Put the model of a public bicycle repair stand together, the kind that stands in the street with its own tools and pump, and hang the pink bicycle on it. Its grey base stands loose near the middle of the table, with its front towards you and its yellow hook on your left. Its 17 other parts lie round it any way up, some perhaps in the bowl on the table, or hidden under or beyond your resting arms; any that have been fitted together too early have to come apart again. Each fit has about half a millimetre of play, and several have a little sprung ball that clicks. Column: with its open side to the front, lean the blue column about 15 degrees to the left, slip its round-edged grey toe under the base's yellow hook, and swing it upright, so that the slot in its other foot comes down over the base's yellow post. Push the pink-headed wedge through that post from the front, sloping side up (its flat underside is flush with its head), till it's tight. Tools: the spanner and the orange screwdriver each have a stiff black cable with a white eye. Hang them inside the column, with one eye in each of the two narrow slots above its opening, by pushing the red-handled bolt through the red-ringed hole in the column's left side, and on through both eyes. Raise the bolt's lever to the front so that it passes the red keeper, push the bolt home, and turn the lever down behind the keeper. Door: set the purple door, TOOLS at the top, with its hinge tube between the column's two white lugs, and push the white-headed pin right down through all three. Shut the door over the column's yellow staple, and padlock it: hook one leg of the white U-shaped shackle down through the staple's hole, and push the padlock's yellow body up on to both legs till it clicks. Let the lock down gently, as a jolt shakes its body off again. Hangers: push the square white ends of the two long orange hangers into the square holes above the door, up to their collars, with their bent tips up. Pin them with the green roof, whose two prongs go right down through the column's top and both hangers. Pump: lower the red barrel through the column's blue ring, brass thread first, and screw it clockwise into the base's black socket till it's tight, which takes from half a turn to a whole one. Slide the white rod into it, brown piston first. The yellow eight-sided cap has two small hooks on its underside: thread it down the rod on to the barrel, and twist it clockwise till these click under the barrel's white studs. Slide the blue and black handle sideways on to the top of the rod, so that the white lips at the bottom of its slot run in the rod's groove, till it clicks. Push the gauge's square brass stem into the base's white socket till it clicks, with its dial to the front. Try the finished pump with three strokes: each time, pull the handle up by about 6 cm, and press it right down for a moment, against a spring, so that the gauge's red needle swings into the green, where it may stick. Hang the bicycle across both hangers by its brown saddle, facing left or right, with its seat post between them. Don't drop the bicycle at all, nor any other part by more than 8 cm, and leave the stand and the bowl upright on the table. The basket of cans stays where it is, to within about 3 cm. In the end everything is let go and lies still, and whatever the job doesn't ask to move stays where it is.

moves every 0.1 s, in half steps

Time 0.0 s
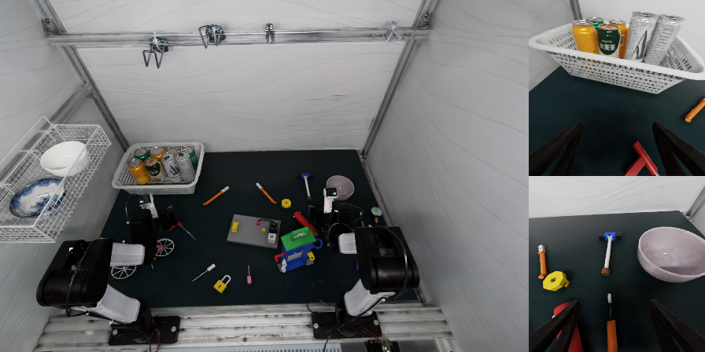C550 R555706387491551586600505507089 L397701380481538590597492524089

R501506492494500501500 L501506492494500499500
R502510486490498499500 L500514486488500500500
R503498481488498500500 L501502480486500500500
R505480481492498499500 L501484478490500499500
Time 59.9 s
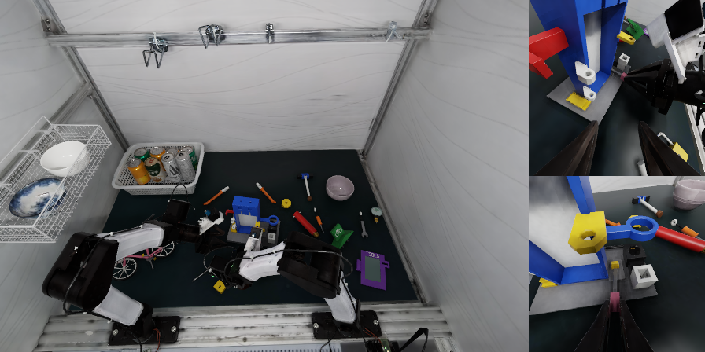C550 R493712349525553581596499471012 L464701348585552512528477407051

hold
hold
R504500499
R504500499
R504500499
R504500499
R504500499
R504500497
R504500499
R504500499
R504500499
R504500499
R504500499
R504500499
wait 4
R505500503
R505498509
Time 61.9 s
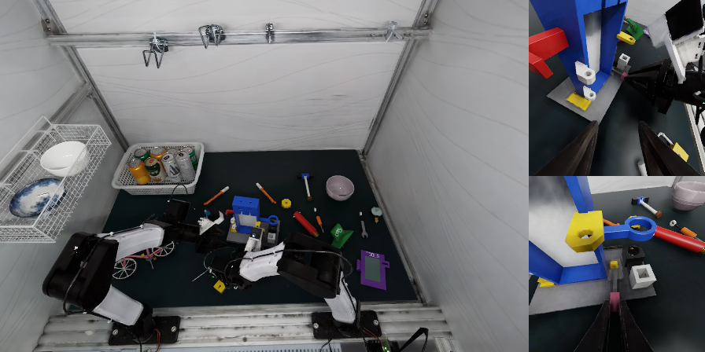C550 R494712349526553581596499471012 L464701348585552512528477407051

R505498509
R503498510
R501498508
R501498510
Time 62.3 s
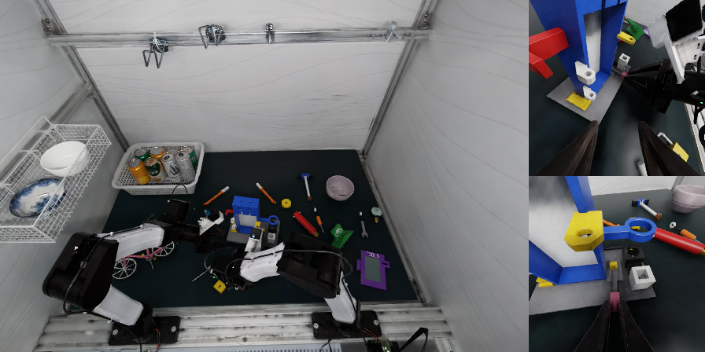C550 R494712349526551582596498472012 L464701348585552512528477407051

R499498510
R495496511
R493498511
R491498509
R486496512
R482496513
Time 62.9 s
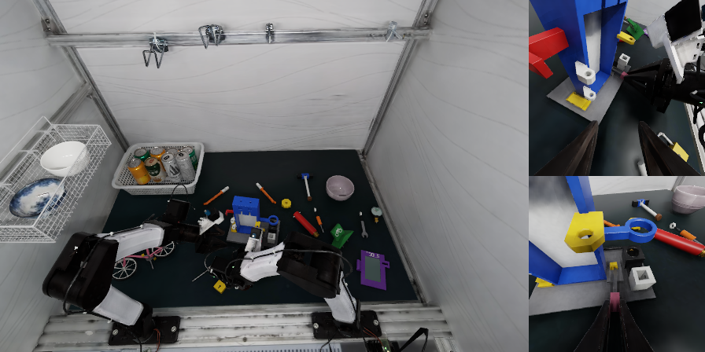C550 R494712350526551582596497472012 L464701348585552512528477407051

R476496517499496508500
R472494518499492510500
R480494517499488510500
R486494514500484512500
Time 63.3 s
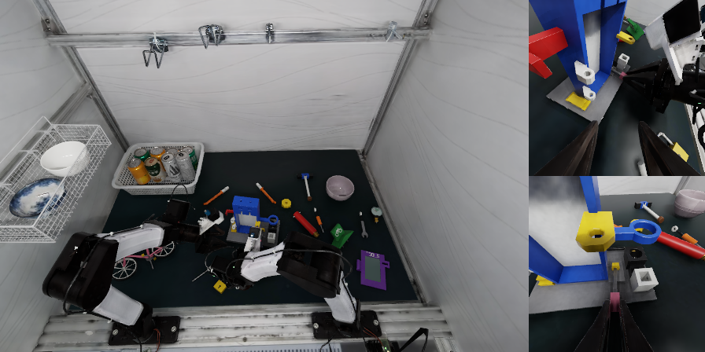C550 R494712350524551583597495475011 L464701348585552512528477407051

R499496510497486510500
R511496509495488509500
R507496509495492507500
R503496508495496505500
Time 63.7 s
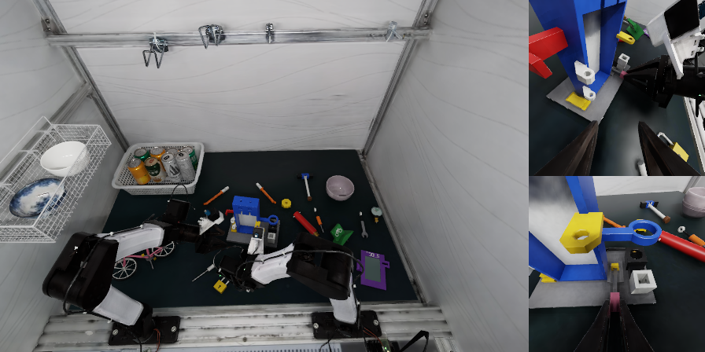C550 R495712350517551584598498481011 L464701348585552512528477407051

R503496508
R503496508
R503496508
R503496508
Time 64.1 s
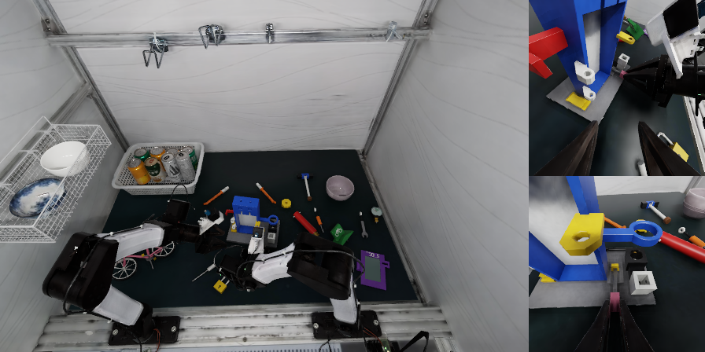C550 R495712351517552584598497482012 L464701348585552512528477407051

R501496506
R501498504
hold
hold
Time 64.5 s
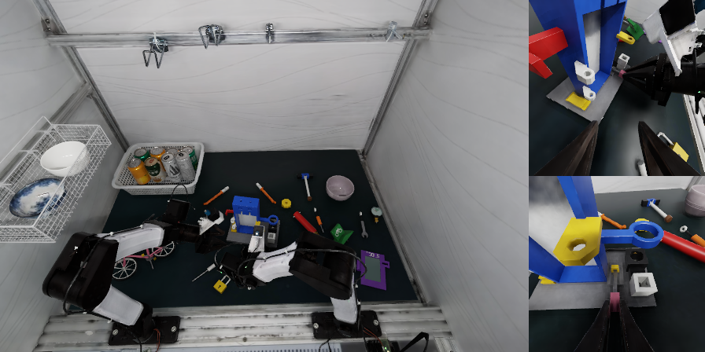C550 R495712351517553583598498481012 L464701348585552512528477407051

hold
R497498505502498502500
R493496509
R496498515500496502500
R497498519
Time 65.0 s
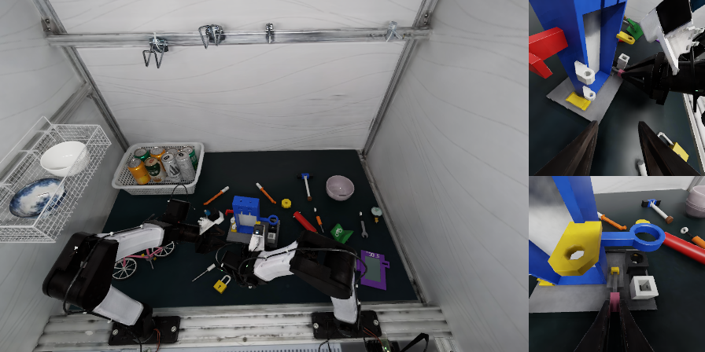C550 R496712353516553583598498482012 L464701348585552512528477407051

R497498523
R497498523
R499500522
R503500520
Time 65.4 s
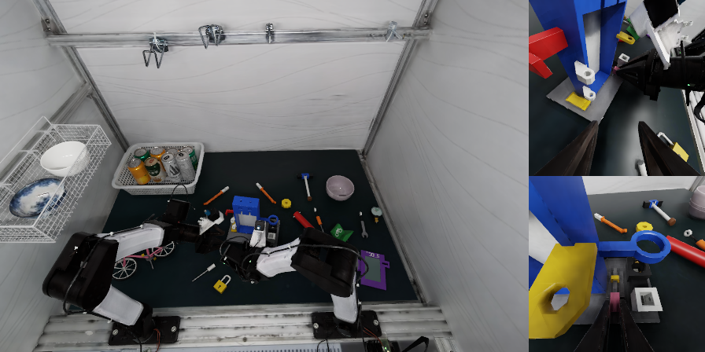C550 R496712356516554583598498483012 L464701348585552512528477407051

R502500516
R504502512502498498500
R504502512
R503502510
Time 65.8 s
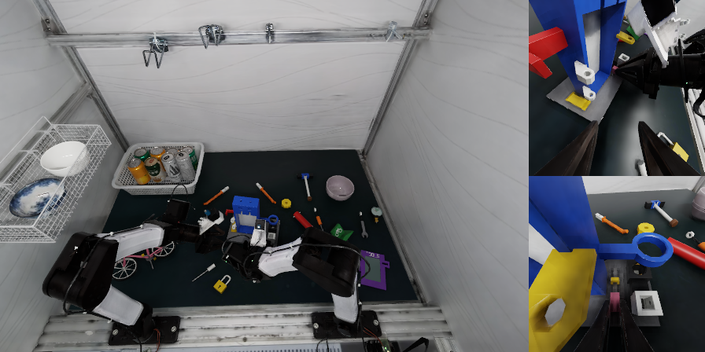C550 R496712357514554583599498484012 L464701348585552512528477407051

R503500510
R503500510
R503500510
R501502510
R503500510
R503500510
R501502504
R500502500500500500500
R500502500500500500514
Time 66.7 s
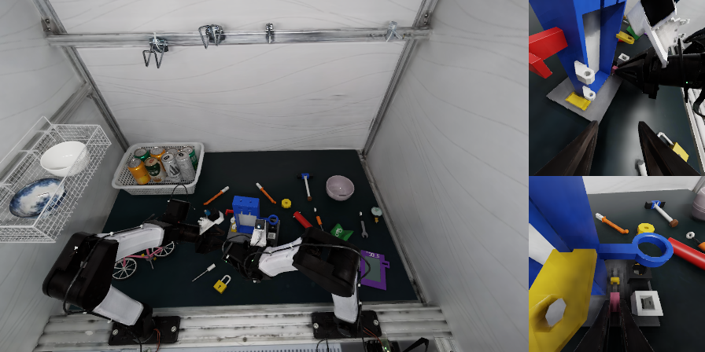C550 R496712357514554583599498484012 L464701348585552512528477407051

R500502500500500500509
hold
R492494501
R492494501
